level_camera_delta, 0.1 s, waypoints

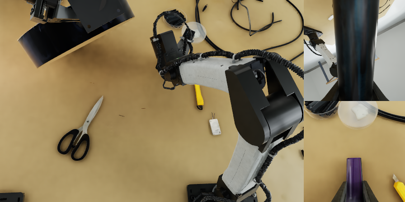R 180 683 444, 29 73 62, 91 -1 -41, 25. L -55 329 312, 89 44 6, 18 -46 87, 40. Camera 712, 13 91 40, 99 -14 0

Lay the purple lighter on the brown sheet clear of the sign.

R507502503504504499475 L502504502499500499460
